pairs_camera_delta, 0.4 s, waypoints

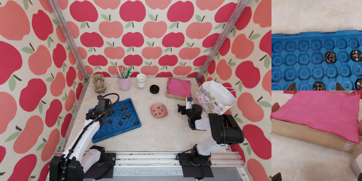R 402 118 956, 2 -43 90, 100 -4 -4, 93. L -219 145 828, -16 1 99, 96 -22 15, 49. Camera 875, 0 -63 -78

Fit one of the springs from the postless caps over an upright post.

L: position x=+9 y=+32 z=-18 rotation rx=-12.5 ry=-0.3 rz=-3.5 grip=-10
